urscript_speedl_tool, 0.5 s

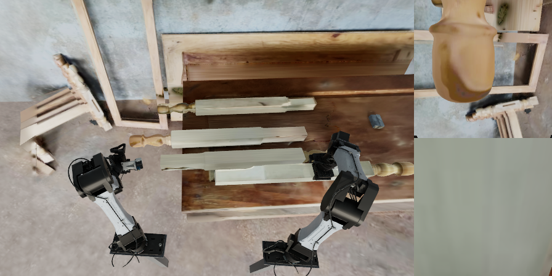R 490 898 441, -3 99 16, 5 16 -99, 66. L -378 952 554, 12 34 93, 3 94 -34, 94. Camera 999, 2 83 56, 100 -2 0

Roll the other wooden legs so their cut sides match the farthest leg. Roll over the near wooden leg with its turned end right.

speedl(in_tool([-0.001, -0.014, 0.003, 0.00, 0.00, 0.00]), a=5) # right
rq_move(188) # right
speedl(in_tool([-0.012, -0.019, -0.024, 0.00, -0.01, 0.01]), a=5) # left
rq_move(1) # left
